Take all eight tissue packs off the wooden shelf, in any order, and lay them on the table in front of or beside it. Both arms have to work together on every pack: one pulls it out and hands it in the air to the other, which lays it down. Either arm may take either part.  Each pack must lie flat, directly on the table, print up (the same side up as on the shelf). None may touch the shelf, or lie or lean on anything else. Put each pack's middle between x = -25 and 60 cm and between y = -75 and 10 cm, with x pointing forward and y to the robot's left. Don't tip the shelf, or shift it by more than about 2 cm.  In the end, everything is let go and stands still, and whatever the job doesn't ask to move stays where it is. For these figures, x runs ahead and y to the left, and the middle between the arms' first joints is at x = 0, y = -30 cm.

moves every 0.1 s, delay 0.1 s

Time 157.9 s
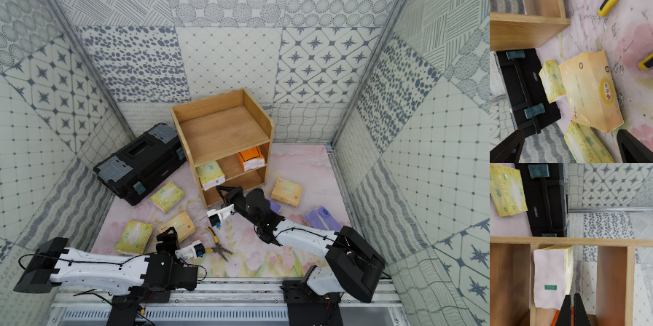C552 R476664348424509564494400508000 L435695312486557581509582444090

R500484500503498501500
R500484501503498501500
R500484501503498501500
R495483512503498501500
R490483523503499501500
R481483543
R475488555
R476489553502498499500
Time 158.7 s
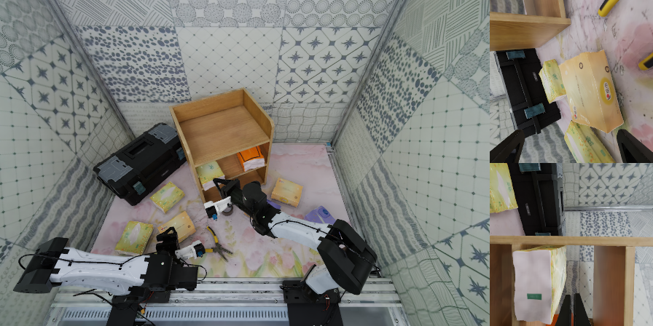C552 R473661354424508565496400507000 L435695312486557581509582444090

R480490544501497499500
R488505522496496493500
R494520509490496487500
R500538498484496480500
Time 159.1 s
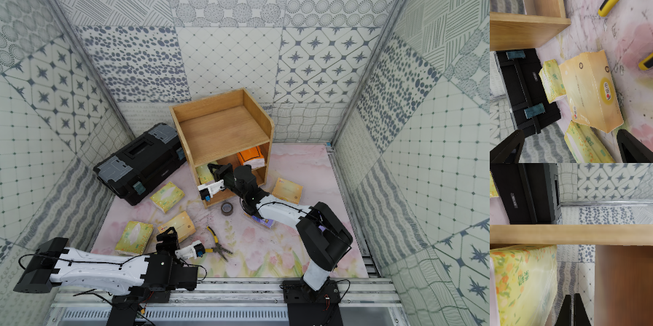C552 R467660370425509565495400508000 L435695312486557581509582444090

R504549494480497476500
R508542489483497480500
R510534485487497485500
R515531478490498488500
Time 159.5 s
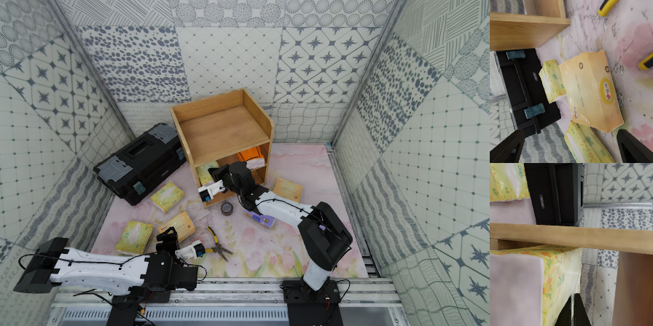C552 R467666370426526562482404519000 L435695312486557581509582444090

R519530472490498489500
R519530471491498489500
R515529473491498490500
R507507484497498495500
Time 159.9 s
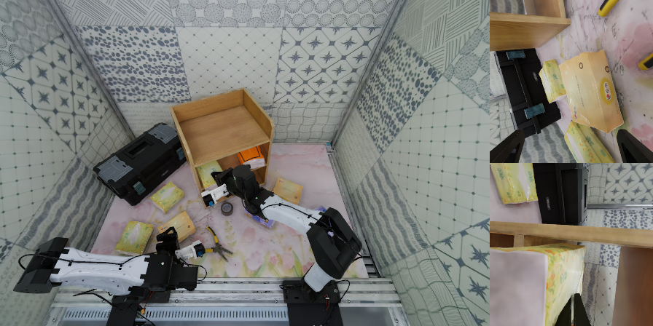C552 R470666365426528561480404520000 L435695312486557581509582444090

R502485493502499500500
R500474497503499502500
R499464498504499503500
R507465481504499503500
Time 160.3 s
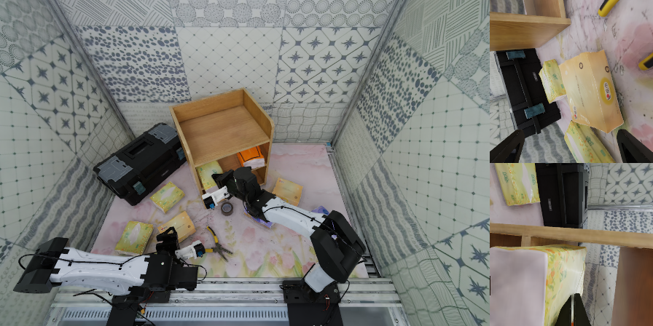C552 R471666363426529561479404520000 L435695312486557581509582444090

R516469464504499502500
R525478449503499501500
R528490445
R520502466500503499540
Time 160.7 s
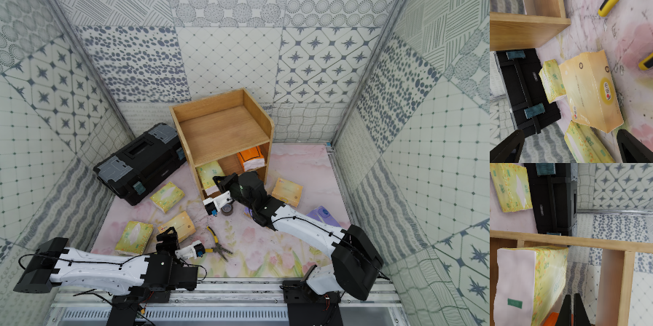C552 R475657352424523561483403515000 L435695312486557581509582444090

R512511486499507499540
R505518503500514501540
R502521509502520504540
R500518512505523507540
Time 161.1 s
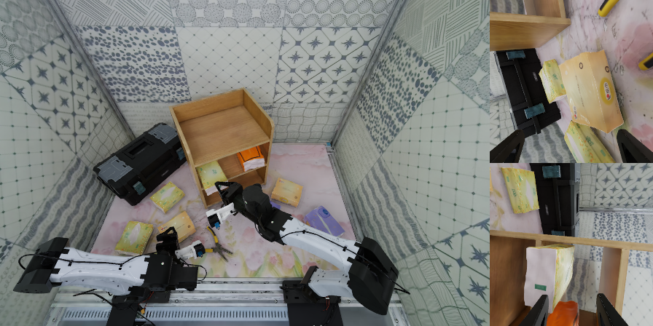C552 R478659345427523564483403515044 L435695312486557581509582444090

R502513515507526510528
R506501516508524511510
R507493515508520512500
R509493511505514507500
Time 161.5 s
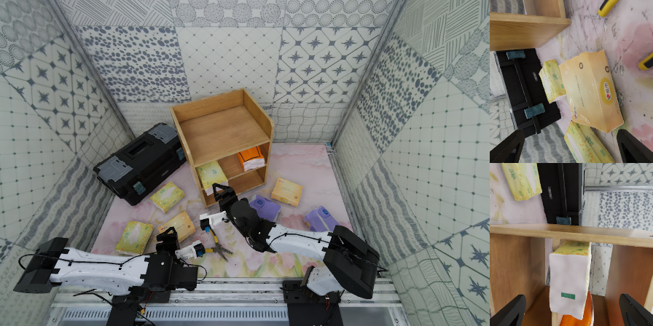C552 R476670347442519579488402515089 L435695312486557581509582444090

R508500507502509501500
R506503503500505499500
R504504502499502498500
R502504501
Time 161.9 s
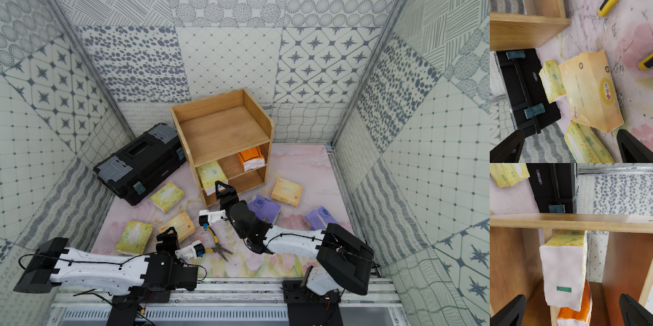C552 R477669349449515585493401513089 L435695312486557581509582444090

R501503501
R501504501
R501504501
R501503501
R501504501
R501503501
R501503501
R501503501
R501504501
R501504501
R501503501
R501503501
R498504507499502499500
R495505513500503499500
R490506523500505499500 L496496507500504501500
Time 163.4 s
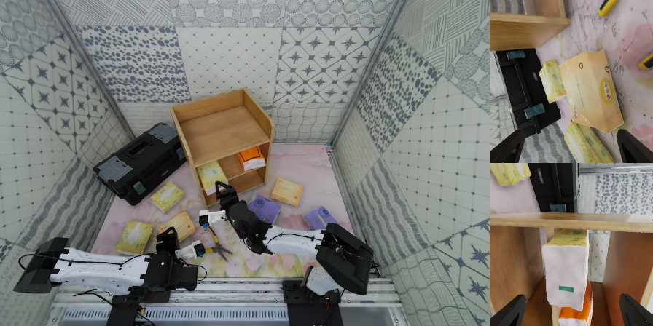C552 R477671349450516585491401514089 L435695312486557581509582444090

R486500532501507501500 L493492515500509501500
R486492533502507503500 L489487523499514501500
R489489530503507504500 L486486528500519504500
R495488520503505504460 L490487528499524508500
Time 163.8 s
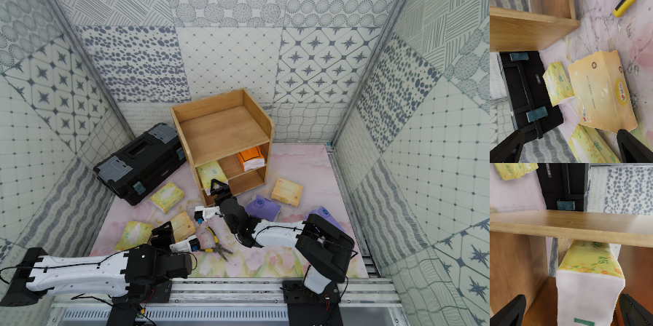C552 R473676355454520586488402516089 L433692316492558581512582443090

R498488512503503504460 L498488528498529509500
R500488508502502503460 L506486529499537510500
R502498506500502500460 L514481529501544507500
R502497506500502500460 L532473521508554503500
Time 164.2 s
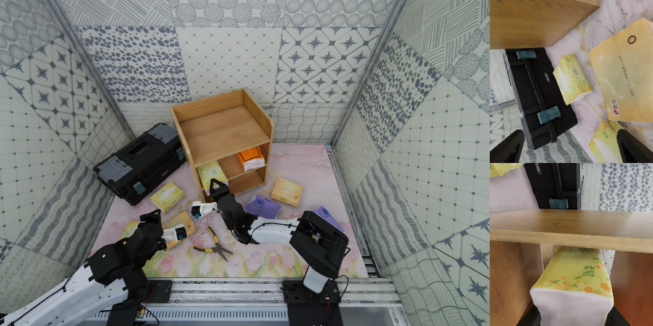C552 R471674359455516588492401514045 L421686326497558581504581442090

R502495506500502500460 L549464512515562499500
R507489495501502500460 L571452494525567491500
R512483485501502500460 L581444480531566486500
R522481468 L584440468535563480500
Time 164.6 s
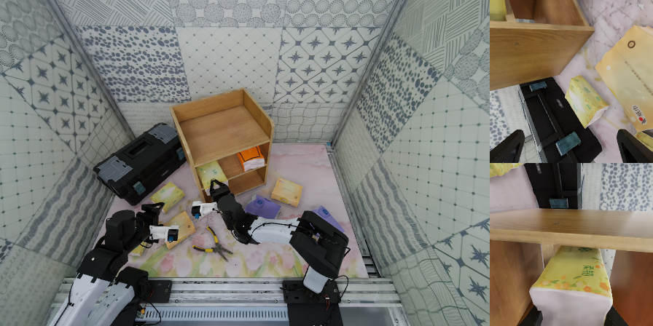C552 R472674358456516588492401514044 L426680330530554579482584449090

R528478453 L580444462533559478500
R528477444502494502490 L570453464528551479500
R528478442503488503490 L561453466525544479500
R523479446504475504490 L551459480521531483500
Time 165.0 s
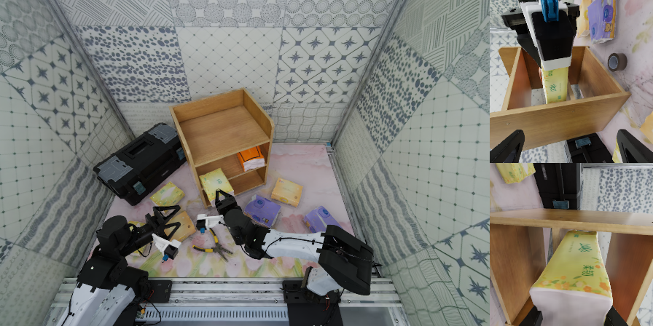C552 R479670343453517587491401514044 L446668322574524563482597483090

R514478447505462505490 L544468493515520487500
R503480456505461504490 L529485499506511493500
R496483462505463503490 L513499501501505497500
R491490472503473500490 L502500501
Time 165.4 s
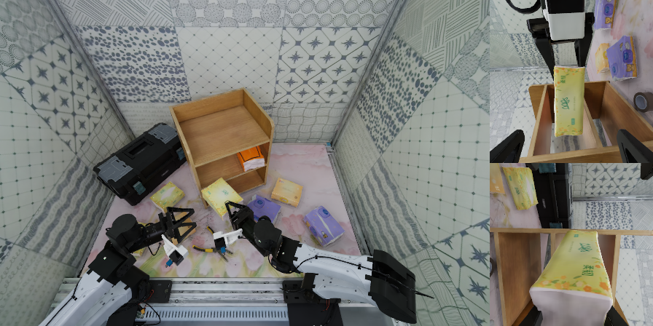C552 R486665330433511574494401509044 L459662318588512546489599495090

R491497480502482499490 L500499499502501498500
R493497487502489499490 L501499499502501498500
R497495492503494500490 L501499498502502498500
R499494495503496500490 L502499498502502498500
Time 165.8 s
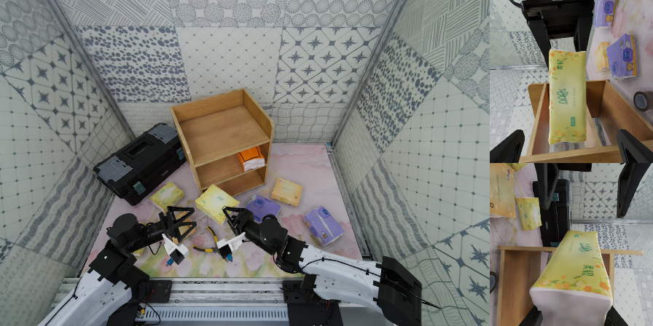C552 R484664324420511559493401508044 L459662319587513547489599494090

R500493497503497501490 L502499497502502498500
R500493498503497501490 L502499497502502498500
R500492498503497501490 L501499497502502498500
R500492498503498501490 L501499497502503498500
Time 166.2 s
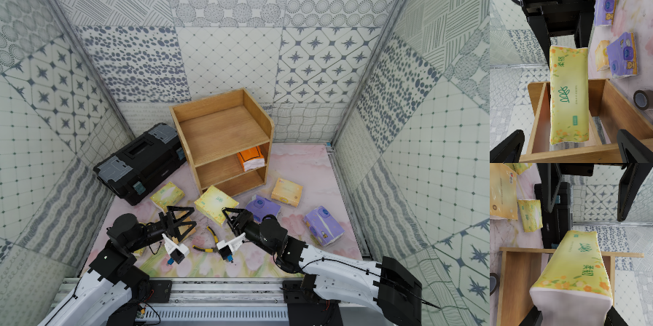C552 R484665323419511558492401508044 L459662319587513548489599494090

R500492498503498501490 L502499497502503498500
R501492499503498501490 L502499496502503498500
R501492499503499501490 L502499497502503498500
R501492499503499501490 L502499497502503498500
R501492499503499501490 L509500500501503500500
R501492499503499501490 L515500504499504502500
R501492499503499501490 L525501511498504505500
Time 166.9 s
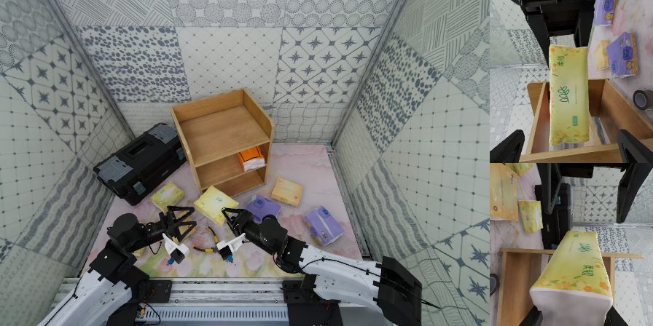C552 R484665323419511557492401508044 L460663320587514547488599492090

R501492499502499501490 L532495517499504507500
R501492499 L530488518502503506500
R501492499502499502490 L525484517504502504500
R501491499502499502490 L514484511506501501460
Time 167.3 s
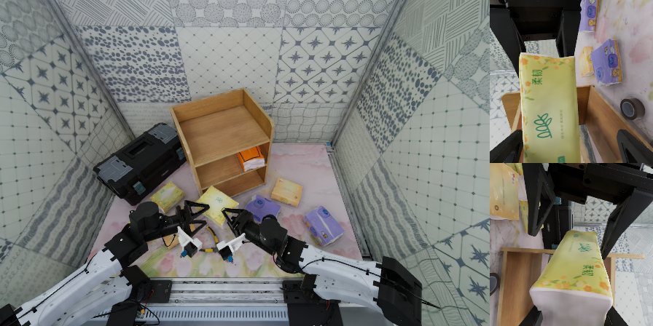C552 R484665323419512557491401508044 L469668324586529542476595482090

R501490499503499503490 L507484504507502498460
R500488499503499503490 L503488500506502498460
R500485500504499504490 L503493499504502498460
R500486500503499504460 L503493499504502498460
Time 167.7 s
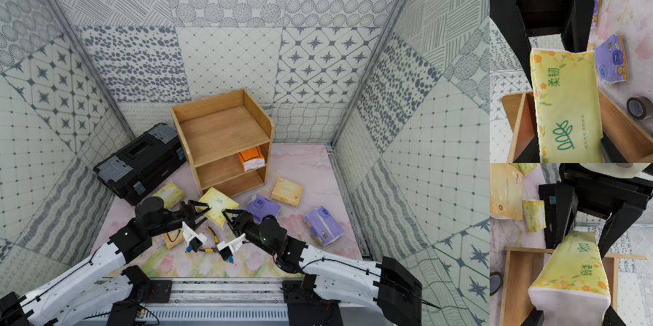C552 R484666323419513557490401508042 L471666327585530543475595484047

R500486500503499504460 L503493498503503498460
R500486499503499504460 L503494498503503498460
R500486499503499504490 L504493498503503498490
R500487499503499504540 L504494498503503498490
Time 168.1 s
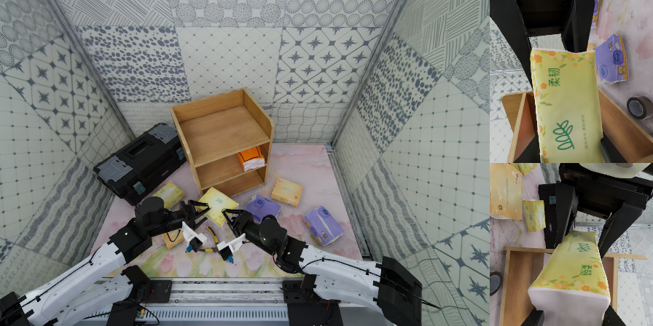C552 R484666323419513557490401508041 L471666327585529543475596484047

R501487499503499504540 L504494498503503498490
R501487499503499503539 L503494498503503498490
R502488498503499503507 L503492497504503498490
R511491491502499502500 L504490497505504497490
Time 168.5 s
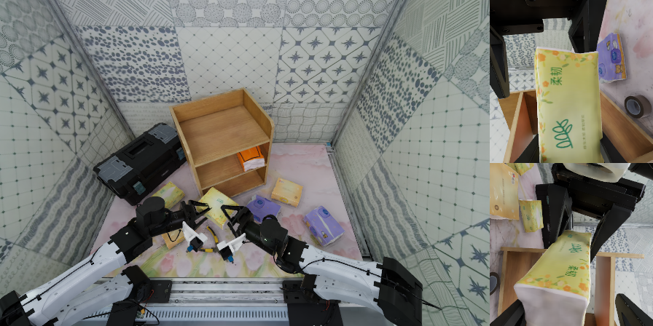C552 R484665323419511557491401507083 L471667327584531544474595483046

R521493485 L504489497505504497490
R534484479501499500506 L493489491505504497490
R541475475500499498506 L482490486504504497490
R536456480496499493500 L487495480504506497490
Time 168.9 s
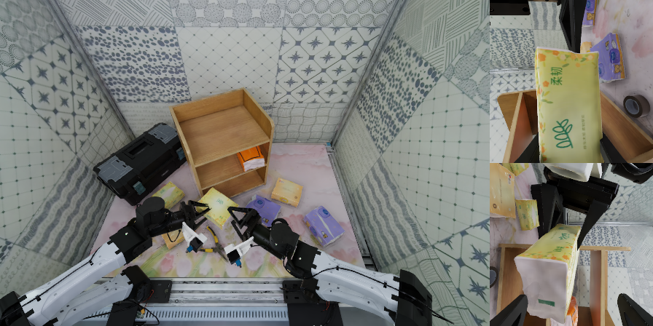C552 R492660319419506558496400505088 L470667327584531545473595483046

R529445487493499487500 L499504476503509498490
R524435493490499483500 L534521479500514501490
R525443495488499480500 L562528484499517502490
R521468495487498480500 L583530493501516501490
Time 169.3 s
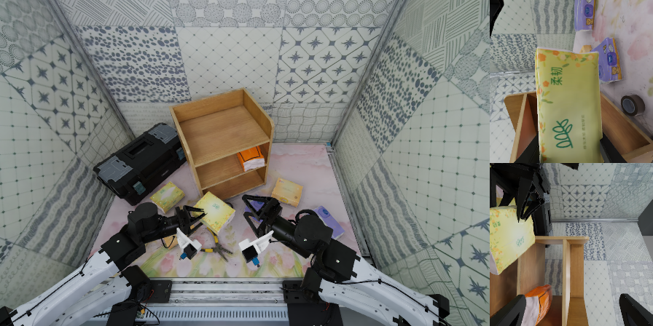C552 R501635315419504558498400504089 L468666322585530543474595486046

R515487493488497481500 L588523502503512498490
R508510491490496484500 L591508507507510493490
R504517492493496488500 L597489511509510488490
R503516494495497492500 L602481512510511485490
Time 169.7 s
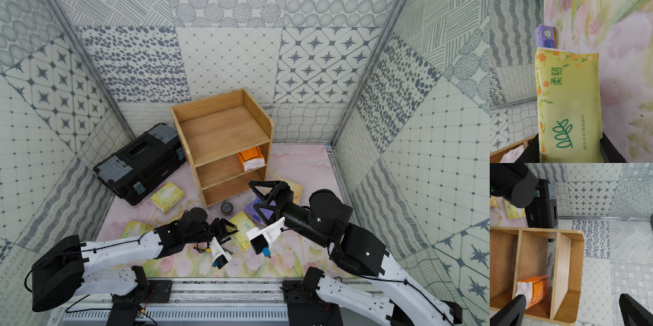C552 R506621315421519558485402512089 L497692317584550521453586482046

R503509495497498495500 L602488508508512486490
R502504496499498497500 L597499504505513489490
R501501497 L594506501504513492490
R501499497 L576514500503511493490
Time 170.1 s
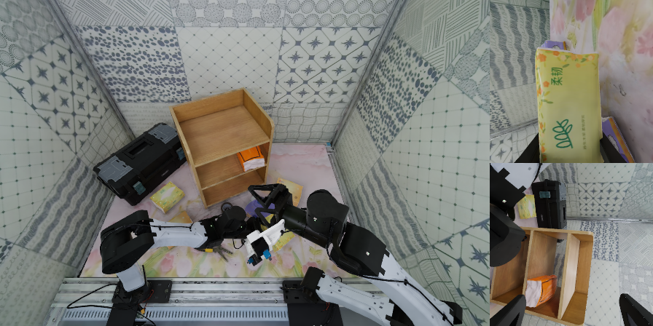C552 R507624314421525557480403515089 L528698320587548514453588490046

R501499497 L558521497503510493490
R501499497 L535527496502508494490
R501499497 L525527496502507494490
R501499497 L521520496503506493490
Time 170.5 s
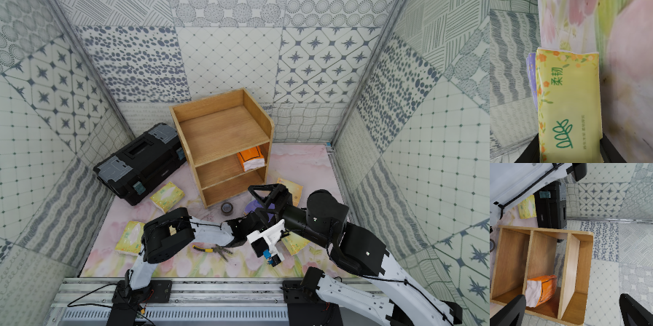C552 R507624314421525556480403515089 L543709321587549510451587492046

R501499497 L517521495502506494490
R501499497 L509519493501506497525
R501498498 L502516492500505499525
R501497498 L497516490499505502522
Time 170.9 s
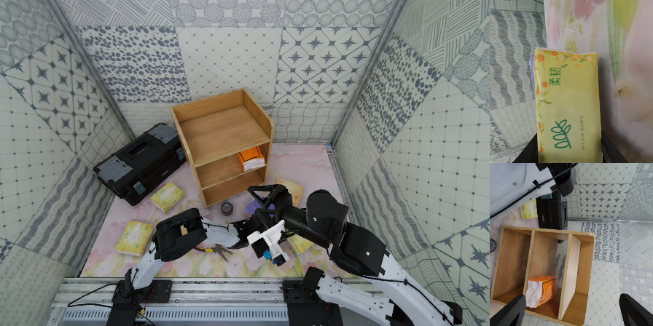C552 R507624314421526556479403515089 L550711322590541511459591496048

R501497499 L497511491499505501500
L489508490499505503500
L480507489499505505500
L471500489499505507521
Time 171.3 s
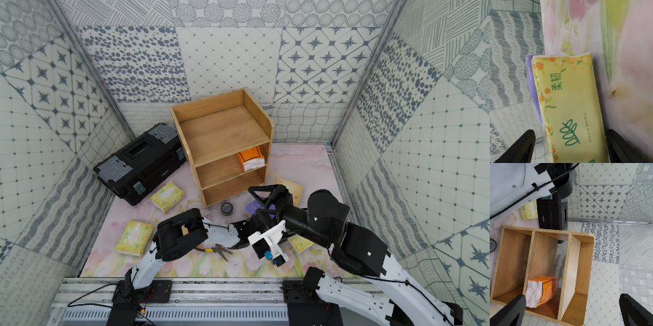C552 R507624313421526555479403515089 L549713322590542510458591496069

L465493489498504508521
L470476490498504506512
L478460492498504503500
L487450496499504498500
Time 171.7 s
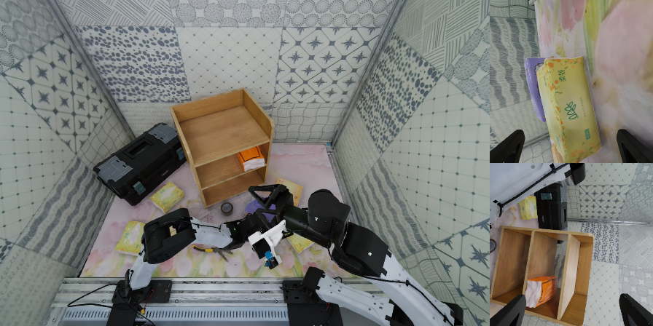C552 R507624313421526555479403515089 L542711319587548509452588496090

L491449497500504496500
L495467497500504497500
L498481496499505498500
L500488496499505497500
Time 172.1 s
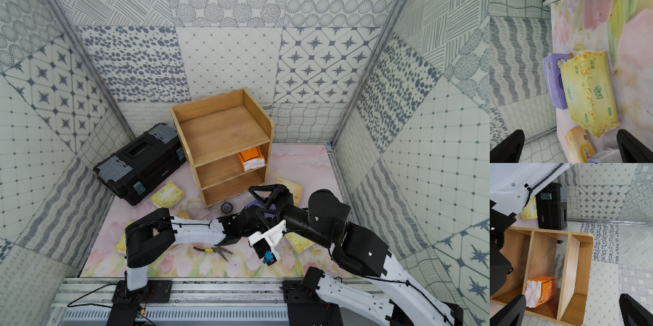C552 R507624313421526555479403515089 L539698319587549510451587495090

L500488497500505496500
L502485497500505495500
L502485497500505495500
L502485497500505495500
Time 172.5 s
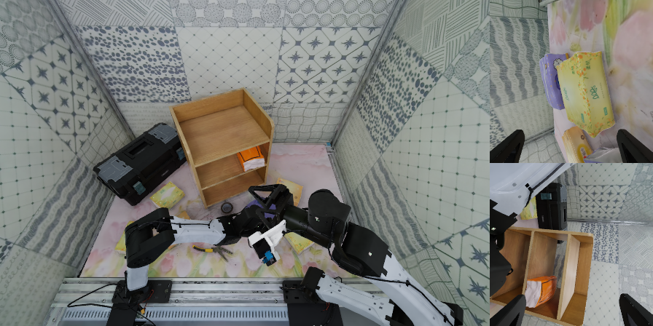C552 R507624313421526555479403515089 L538699319586550509450586495090

L502484497501505495500
L503484498501505495500
L503484498501505494500
L503483498501505494500
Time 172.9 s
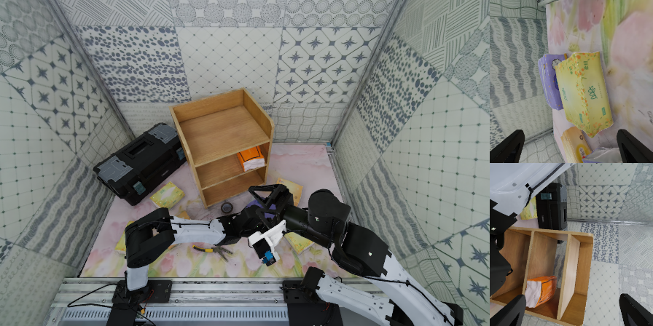C552 R507624313421526555479403515089 L538699319586551509449586494090

L503483498501505494500
L503483498501505494500
R502507509499503499500 L493479498501502493500
R504513518498505498500 L482475499501500492500
R509529537497510496500 L457468500501495491500
R510543550495513495500 L439464501501491490500
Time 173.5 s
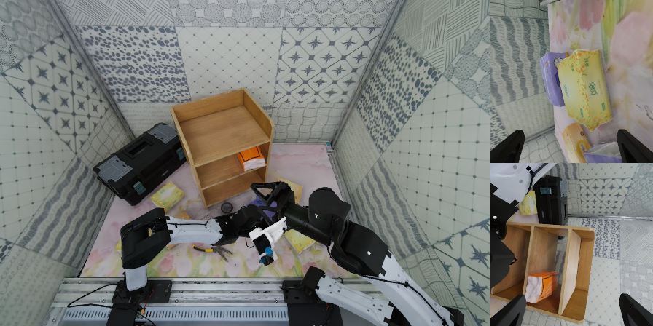C552 R508624316423526558479403516089 L536698319586550509450587495090

R510555561494515494500 L425460503502487489500
R509555566495515495500 L421457506503484487500
R510549569497515496500 L419459507503482487500
R511543571499516498500 L418463507503482489500
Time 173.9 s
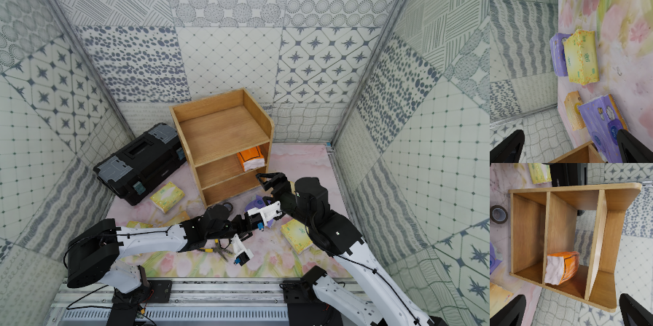C552 R514643337440540570475408531089 L509685319588542523459591490090

R511535571501516500500 L417467507502482490500
R511532570503517500500 L415473506501482493500
R510520557505515501500 L417481503499484495500
R509511545506513502500 L421489500498485498500
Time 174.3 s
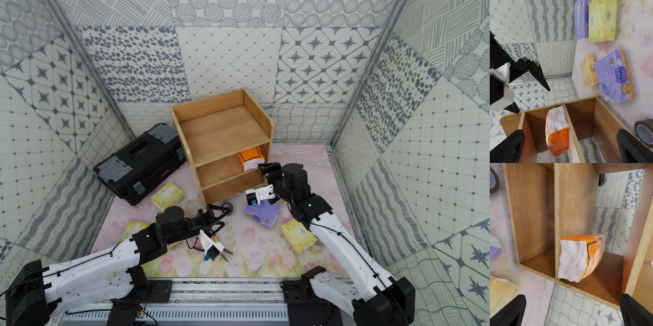C552 R518659359454547575476412541089 L481669323585526545475596491090

R508510522502508501500 L440500496495491500500
R508514506498506500500 L458510493493496502500
R506512499497504500500 L482518491493502503500
R504511498497503500500 L497519491493505503500
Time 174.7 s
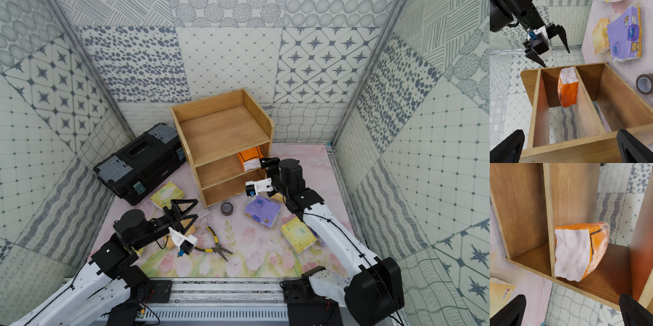C552 R519662367459546579479411541089 L459661326577520560482598490090

R504511498497503500500 L504513491496506502500
R504511498497503500500 L505509493498505501500
R504510498497502500500 L504506494499505500500
R504510498497502499500 L504505495500504500500
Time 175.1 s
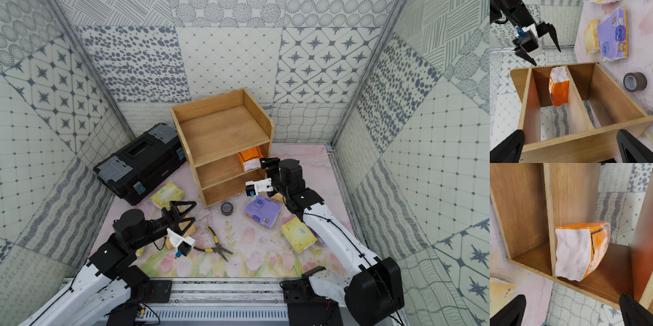C552 R519662367460546579479411541089 L458664325577525559480597486090

R504511498497502499500 L504504495500504499500
R503510498497502499500 L505504495500504499500
R503510498498502500500 L504504496500504500500
R503509498498502500500 L504504496500504500500
R503509498498502500500 L504504496500504500500
R503509498498502500500 L504504496500504499500
R503509498498502500500 L504504496500504499500
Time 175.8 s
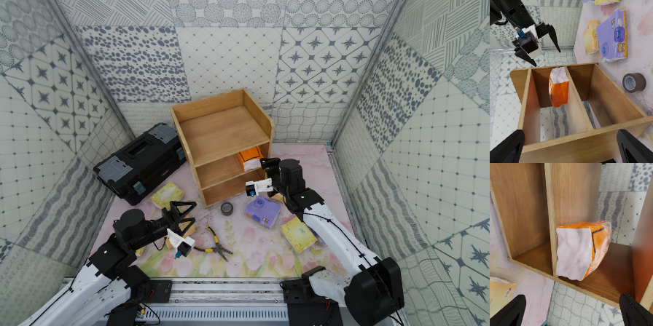C552 R520662367460547579479412542089 L458664324577525558480597486090

R503509498498502500500 L504504496500503499500
R503508498 L504503497
R502504499 L503502497
L502502498
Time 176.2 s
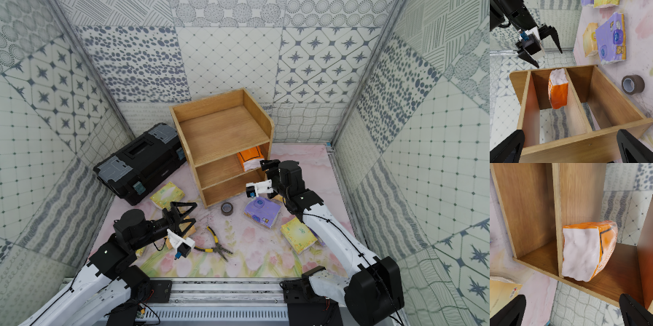C552 R520665366460548578479412544089 L459665324578525557479597485090

R501498500 L502502498
R501498500 L502502498
R501498500 L502502498
R501498500 L502502499
R500497501 L502501499
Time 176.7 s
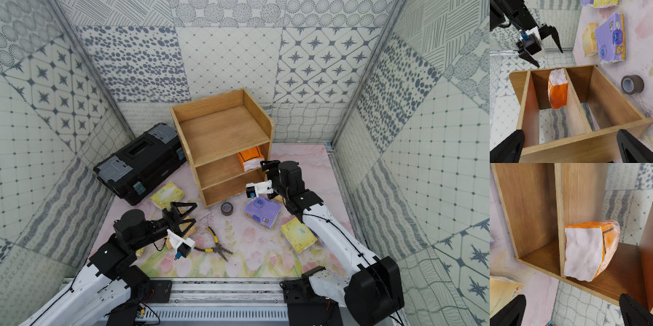C552 R520666366461549578479413544089 L459665324578526557479597485090

R500496501 L502499499
R500497500 L502497499
R500497500 L502497500
R500497500 L502498500
R496497510500500500500 L502498500
R491497519 L502498500
R484497536499500499500 L502498500
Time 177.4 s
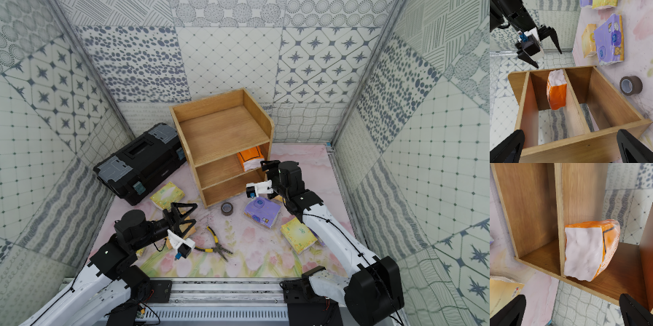C552 R520666367461549578479413545089 L459666324578526557479597485090

R478494549499500499500 L502498499
R478491547 L502498499
R480491539500500500500 L501499499
R488504522
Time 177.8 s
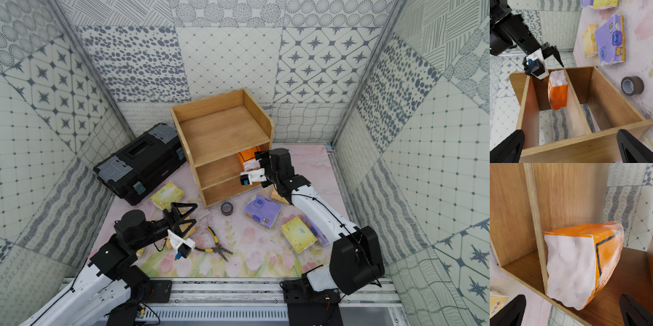C552 R515667380463552577478415547089 L459665324579525557480597486090

R492517512
R496531505
R497539503
R499529499501500500500
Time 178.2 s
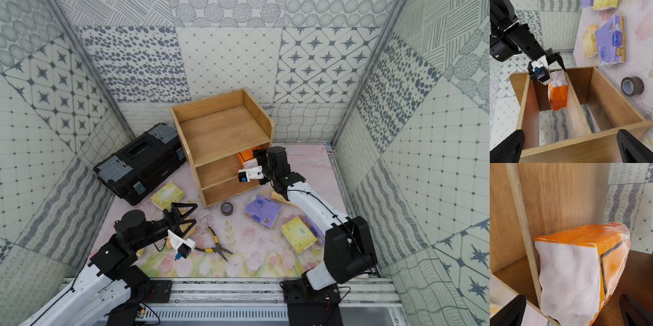C552 R514670384463551578479414546089 L459665324579525556480597486090

R501521493502499501500
R505520483503499501500
R509518475504499502500
R509516474506499503500
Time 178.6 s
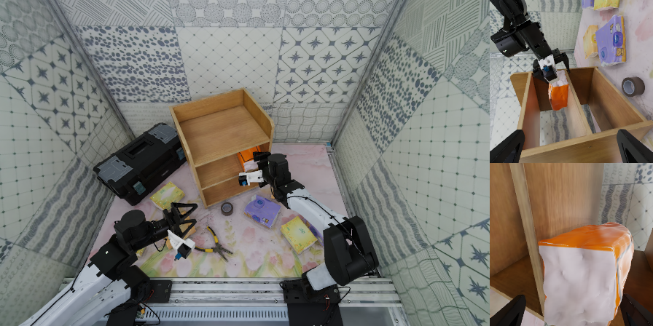C552 R514672384461543582482410539090 L459665323579524556480597486090

R507512479508499504500
R503492489511499505500
R500470495514499507500
R493470508517504508500
